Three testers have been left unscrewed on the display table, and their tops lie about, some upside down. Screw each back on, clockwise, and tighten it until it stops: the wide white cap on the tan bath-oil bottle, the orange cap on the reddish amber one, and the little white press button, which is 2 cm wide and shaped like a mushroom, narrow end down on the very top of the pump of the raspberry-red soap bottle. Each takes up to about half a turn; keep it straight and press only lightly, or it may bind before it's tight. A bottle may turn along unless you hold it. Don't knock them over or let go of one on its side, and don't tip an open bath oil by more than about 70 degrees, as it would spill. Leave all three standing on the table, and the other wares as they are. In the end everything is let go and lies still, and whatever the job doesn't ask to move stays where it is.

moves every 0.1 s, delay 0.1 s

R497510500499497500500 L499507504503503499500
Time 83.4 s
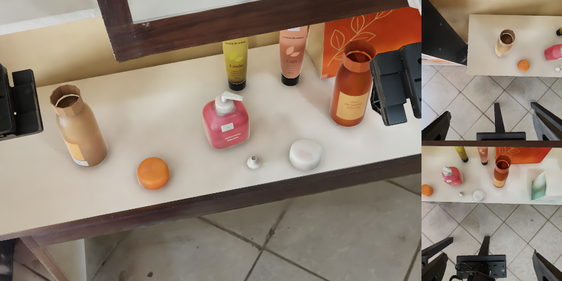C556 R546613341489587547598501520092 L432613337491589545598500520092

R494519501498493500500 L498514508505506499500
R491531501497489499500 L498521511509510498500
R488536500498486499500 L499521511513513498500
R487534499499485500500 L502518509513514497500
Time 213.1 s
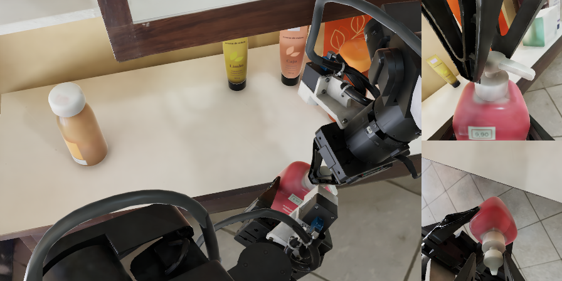C556 R525651340459590512582531548029 L518665341540517590581541457068

R501500502502497498500
R501500502502498498500
R501500502
R501500502
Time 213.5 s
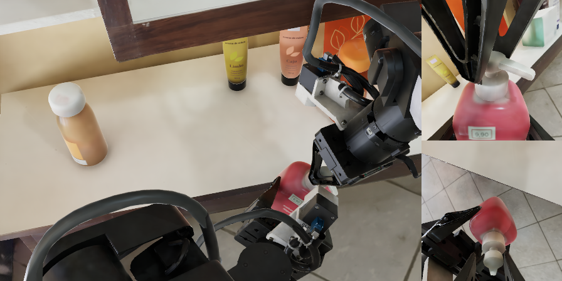C556 R525651340460591512581529551029 L518665341540517590580540456068

hold
hold
hold
hold
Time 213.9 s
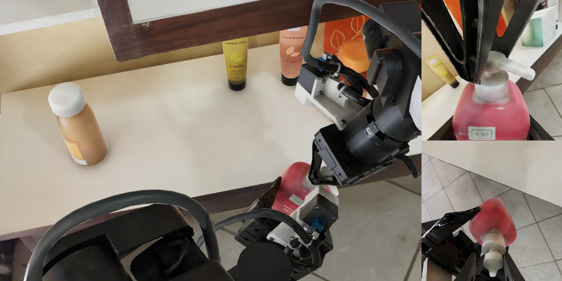C556 R525651340460591512580529552029 L518665341541517590580540456068

R502499502
R503498503
R503498503
R503498503
R503498503
R503498503
R502498503
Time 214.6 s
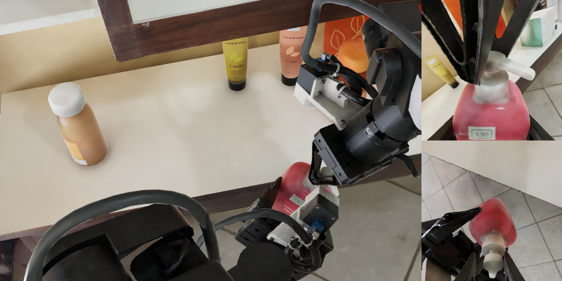C556 R525651340460591512580529553028 L519665341541517590580540456068

R502498502
R502498501
R502499501
hold
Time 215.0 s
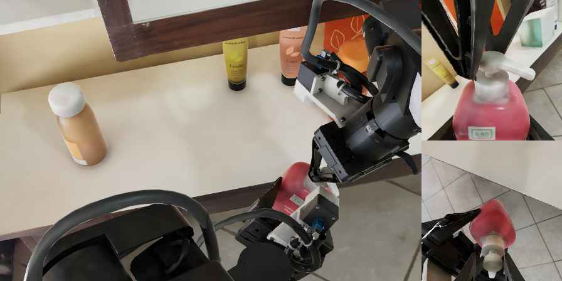C556 R525650341460591512580528553028 L519665341541517590580540456068

hold
hold
R501501500500501500471
R501501500500501500471
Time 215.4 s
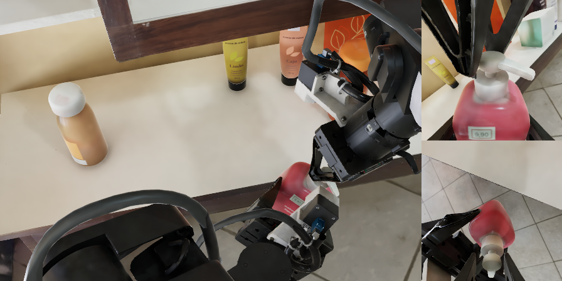C556 R525650341460591513580528553024 L519665341541517590580540456068

R499500499499500501481
R499500498499500501481
R499500499500500501481
R499503500499500501490
R498505499498499501490
R499506499494507502490
R500507499491514503490
R500506499487525504490
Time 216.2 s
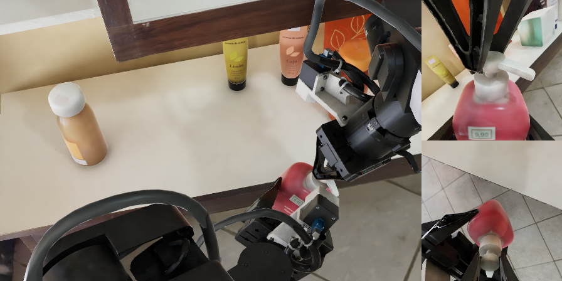C556 R525651342460591512581529551020 L519665341541517590580541456068

R500500500500500500490
R500500500500500500490
hold
hold
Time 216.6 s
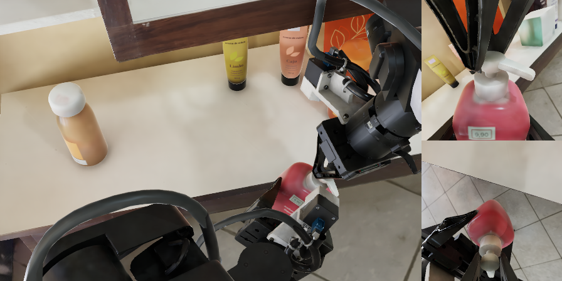C556 R525651342460591512583531545020 L519665341541517590580541456068

hold
R500500500500500500514
R500500500500500500508
R500500500500500500505
hold
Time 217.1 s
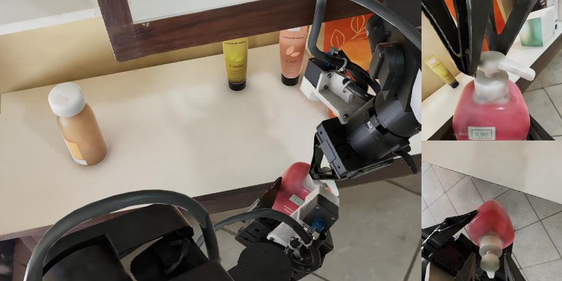C556 R525651342459591512583531545028 L519665341541517590580540456068

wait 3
R502496500
R504492499
R508483499
R510477499
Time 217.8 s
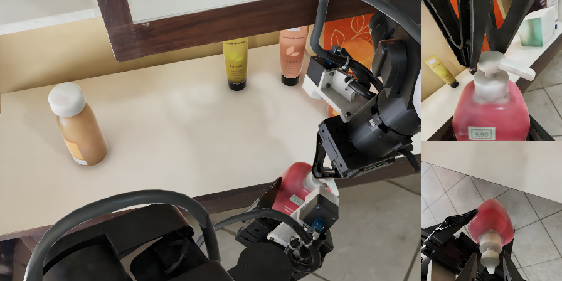C556 R526649341460591512584532545027 L519665341541517590580540456068

R519488505504500500500 L496498508500496498490
R526504510506500501500 L492497516499493497490
R531515510505500501500 L485498528499487493490
R530520507504498501500 L479501536498482490490
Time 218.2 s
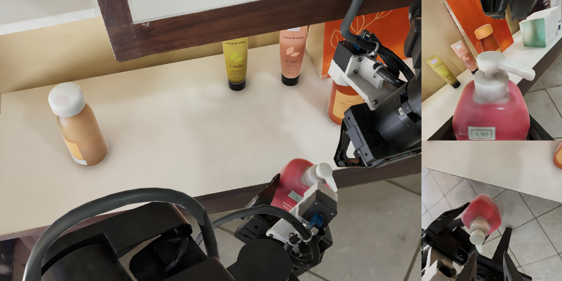C556 R534645343460590517586530541027 L518664343539516591582539458068

R521518504503497501500 L480505531498484492490
R515516504503496501500 L477509531498483491490
R512514505503497502500 L475510533498482490490
R509513504502498502500 L477511530498483491490
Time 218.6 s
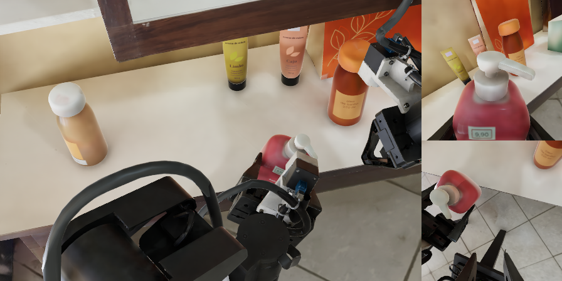C556 R542649345460589521586529542027 L512665354525514596590532471068

R504511500 L474510531499482490490
R500508498 L472509533499482489490
R498507498 L473508530499483490490
R498507498 L473511530499482489490
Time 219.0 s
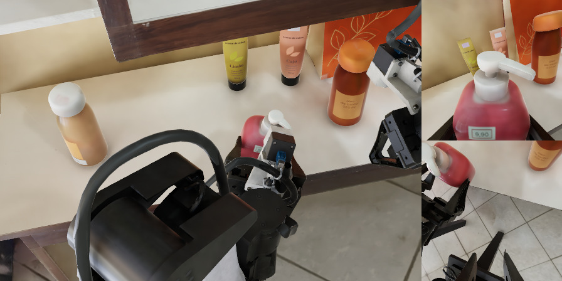C556 R544651346459589522586528543027 L506666364510513599596523487068

R498507498 L474516531499480489490
R499505498 L478517524498483491490
R499503499 L479518522499483491490
L481518521500482491490
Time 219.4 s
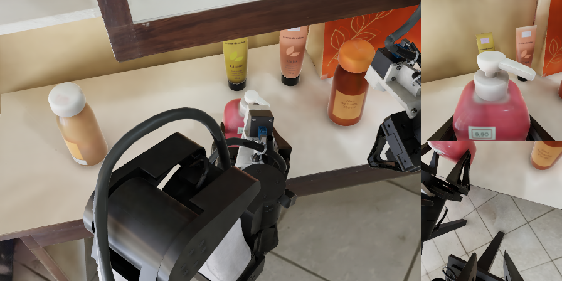C556 R544652346458588521585529544027 L500668373496512599599513503068

L481519522500482492490
L481518517500484493490
L481516514501486494490
L483516512500487495490
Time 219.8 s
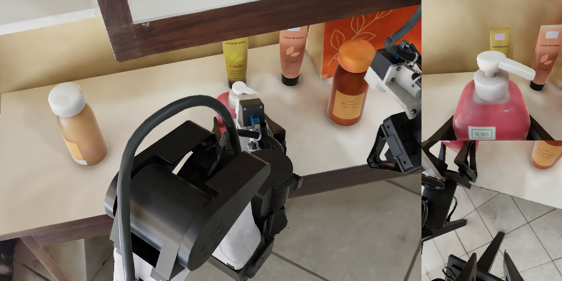C556 R544652346458588521585530544027 L497671380483511598598505517068

L485515509499489497490
L488514505499492498490
L491516502499494499490
L492517501498496500490
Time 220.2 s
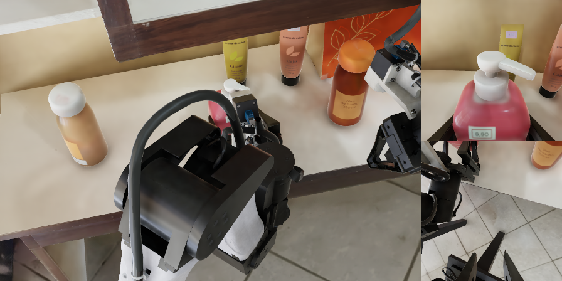C556 R544652346458588521585530544027 L495673383476511597597502524068

L493515501499496499490
L493512501499497499490
L493512501499497499490
L494512501499497500490
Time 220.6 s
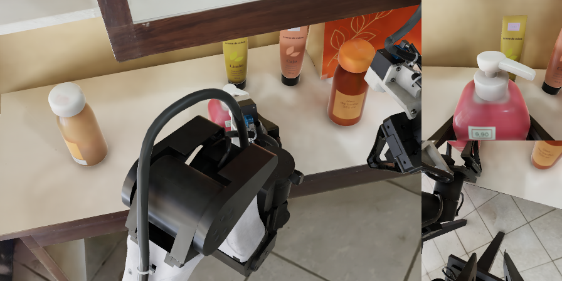C556 R544652346458588521585530544027 L495676383476511596597502524068

L494511501499497500490
L494510501499497500490
L494508501499497500490
L494508501499497500490
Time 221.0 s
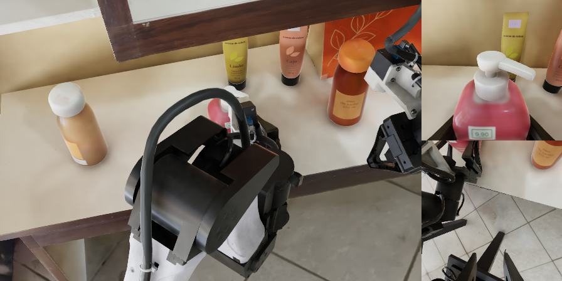C556 R544652346458588521585530544027 L495677383476511596597502524068

L494508501499497500490
L494506501
L496504500
L498501500
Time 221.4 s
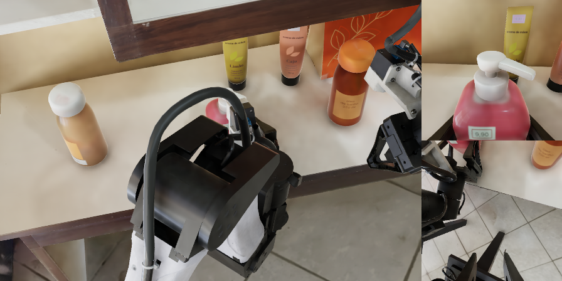C556 R544652346458588521585530544027 L494678383474512596596502526068

hold
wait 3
L501503500
L500505500
L500504500500500500525
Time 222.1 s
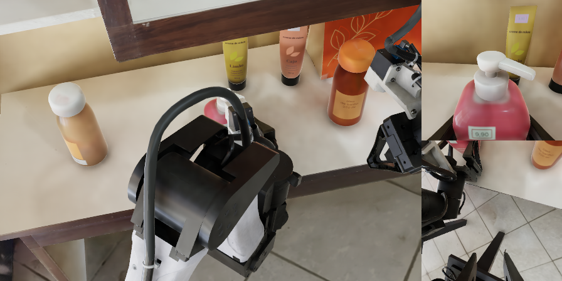C556 R544652346458588521585530544027 L493679383473512596596501527068

L500504499499500500525
L500504499499500501520
L500505498
L500505498
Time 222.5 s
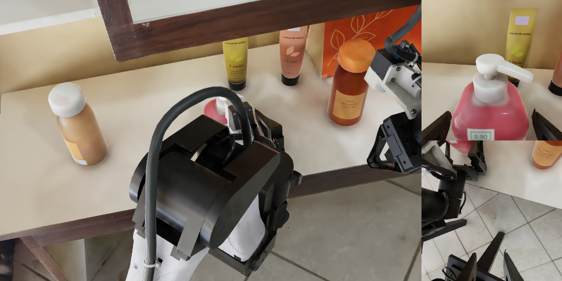C556 R544652346458588521585530544027 L493678384472511595596500528090

L500506498
L502505491
L505503484
L506502476
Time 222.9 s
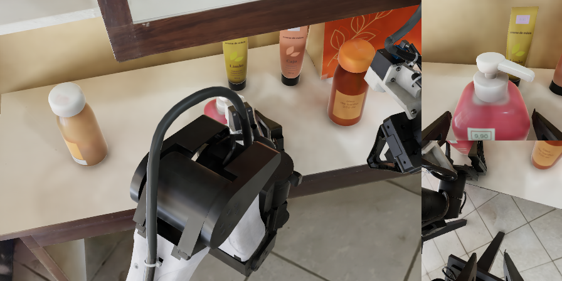C556 R544652346458588521585530544027 L493679383472511595596501528090

L508501472
L507498474
L505494478
L503491484
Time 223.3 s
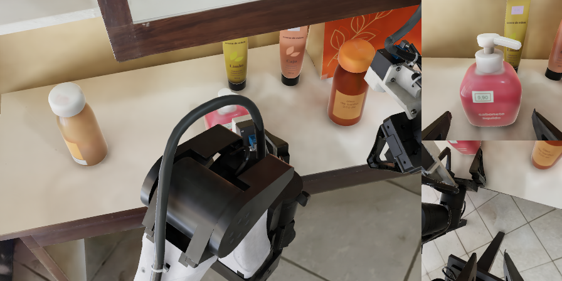C556 R544652346458588521585530544027 L495681376472513595596504528090

L502489486
L502489487
L503489487
L504489487
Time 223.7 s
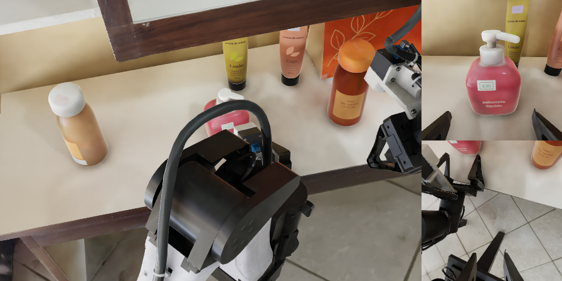C556 R544652346458588521585530544027 L495681373471513595596504528090

L504489487
L504489487
L503489490
L502489492
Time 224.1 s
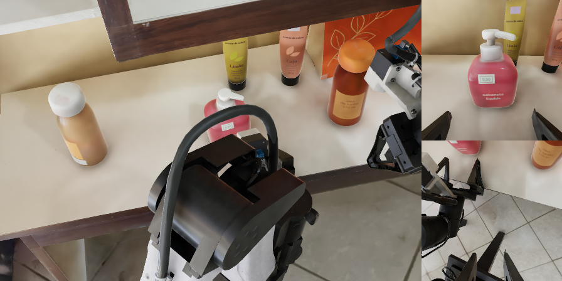C556 R544652346458588521585530544027 L496681371471513595596504528090

L501489494
L501490494
L502490495
L502490495
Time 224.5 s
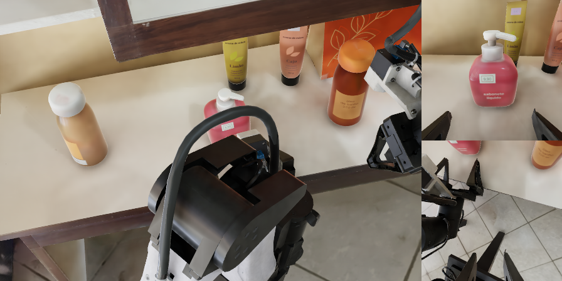C556 R544652346458588521585530544027 L496681370471513595596504529090

L502492496
L501496498
hold
hold
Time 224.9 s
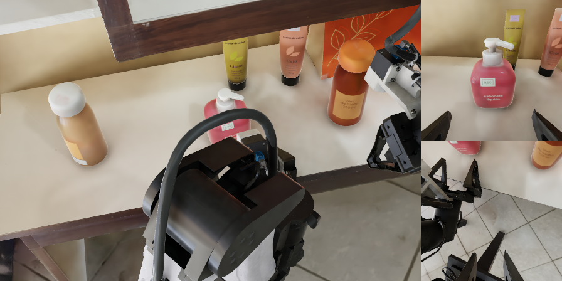C556 R544652346458588521585530544027 L497678369472512595596502528090

hold
hold
hold
hold
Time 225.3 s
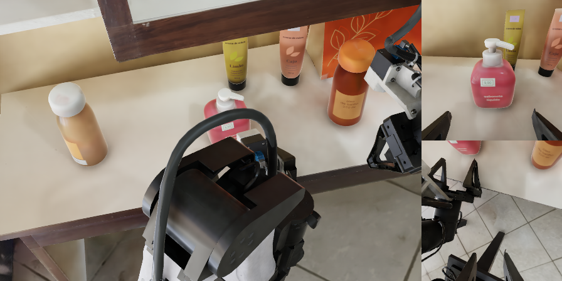C556 R544652346458588521585530544027 L497678369472512595596502528090

hold
hold
hold
hold
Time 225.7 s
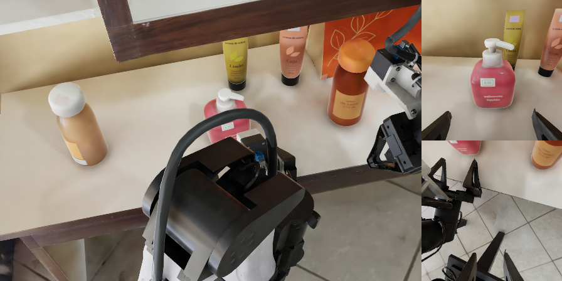C556 R544652346458588521585530544027 L497678369472512595596502528090

hold
hold
hold
hold
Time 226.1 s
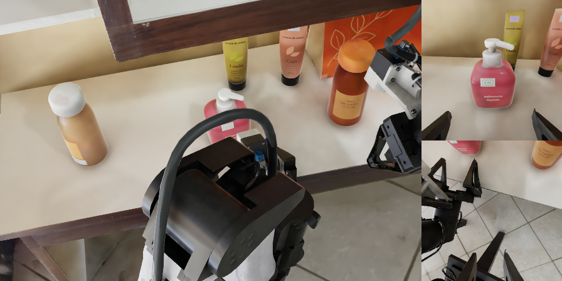C556 R544652346458588521585530544027 L497678369472512595596502528090

done
